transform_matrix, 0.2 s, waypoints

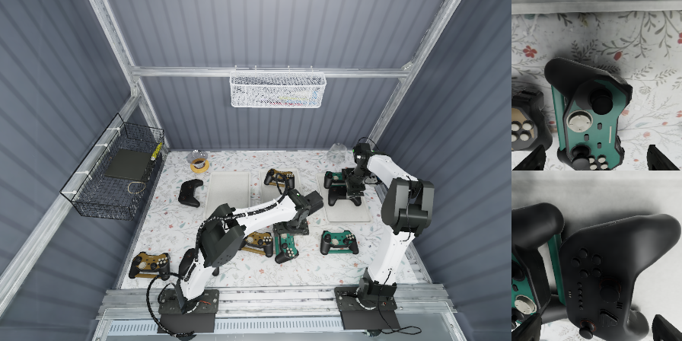R 426 -350 82, 17 0 -99, -99 1 -17, 86. L 214 -56 91, 8 -4 -100, 1 -100 4, 79. Camera -118 78 867, 64 -1 -77, -2 -100 0
right matrix: -0.015 -0.986 0.168 0.426 -1.000 0.015 -0.003 -0.350 0.000 -0.168 -0.986 0.082; gripper: 0.086
left matrix: 0.997 0.012 0.076 0.214 0.015 -0.999 -0.038 -0.056 0.075 0.039 -0.996 0.091; gripper: 0.079

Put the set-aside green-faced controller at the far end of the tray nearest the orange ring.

right matrix: -0.015 -0.984 0.176 0.420 -1.000 0.015 -0.004 -0.349 0.001 -0.176 -0.984 0.091; gripper: 0.087
left matrix: 0.986 -0.010 -0.167 0.208 -0.019 -0.999 -0.051 -0.051 -0.166 0.054 -0.985 0.091; gripper: 0.082
